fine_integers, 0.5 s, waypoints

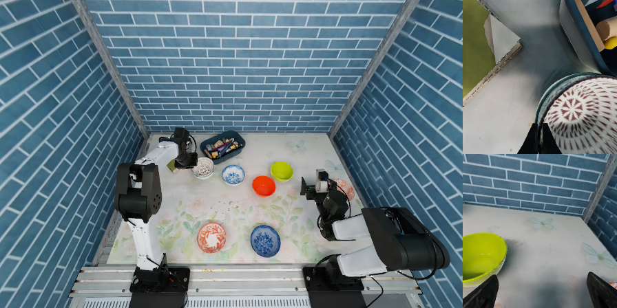R 356 -313 119, 98 -6 -19, -3 -98 17, 93. L 459 248 76, 29 -13 -95, 0 -99 14, 6. Camera -55 63 796, 63 -1 -77, -1 -100 1
35645,-31347,11857,23107,1312,18933,9260,45856,24807,7574,29727,370,4391,614

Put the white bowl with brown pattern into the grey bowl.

33336,-29791,12029,24731,1080,17635,3780,45857,24777,7486,29761,353,4423,3811
